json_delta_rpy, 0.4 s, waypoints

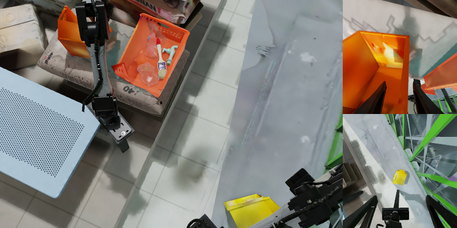R 276 -356 416, 45 0 -89, -1 -100 -1, 93. L 219 657 184, -23 -3 -97, 60 -79 -12, 53. Camera -127 -217 1429, 23 27 -93, 76 -64 0

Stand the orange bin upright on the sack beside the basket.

{"left": {"position": {"x": 2.6, "y": -2.0, "z": 1.9}, "rotation": {"roll": 0.9, "pitch": 1.7, "yaw": 0.4}, "grip": 0.00}}
